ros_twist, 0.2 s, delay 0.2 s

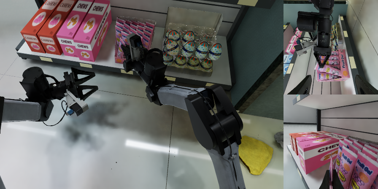R 578 13 126, 81 58 10, 58 -82 6, 7. L 439 123 84, 31 -95 -3, -2 3 -100, 76. Camera 9 -17 641, 56 -5 -83, -3 -100 4

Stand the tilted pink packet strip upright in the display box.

right_twist: {linear: {x: 0.016, y: 0.011, z: 0.011}, angular: {x: -0.06, y: 0.18, z: 0.00}}
right_gripper: {position: 0.006}
left_twist: {linear: {x: 0.000, y: 0.000, z: 0.000}, angular: {x: 0.00, y: 0.00, z: 0.00}}
left_gripper: {position: 0.076}
